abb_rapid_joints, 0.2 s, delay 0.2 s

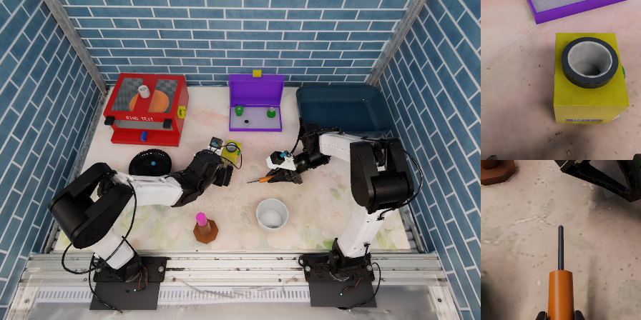R joints 10 107 61 -46 -56 -94, 274 -119 62, -17 81 -56, 98 21 0, 15. L joints -43 96 39 17 -18 -15, 331 56 58, 74 -29 -61, -36 -93 0, 84. Camera -118 -8 833, 51 -1 -86, -1 -100 1
T_ROB_R: MoveAbsJ [10.0,106.9,60.6,-46.4,-55.6,-93.9], vmax, fine, tool0;
T_ROB_R: g_MoveTo 15.3;
T_ROB_L: MoveAbsJ [-43.4,95.6,39.1,17.1,-18.2,-14.5], vmax, fine, tool0;
T_ROB_L: g_MoveTo 83.5;

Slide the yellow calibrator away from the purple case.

T_ROB_R: g_MoveTo 0.0;
T_ROB_L: MoveAbsJ [-44.8,97.8,42.5,17.2,-19.2,-15.0], vmax, fine, tool0;
T_ROB_L: g_MoveTo 84.2;
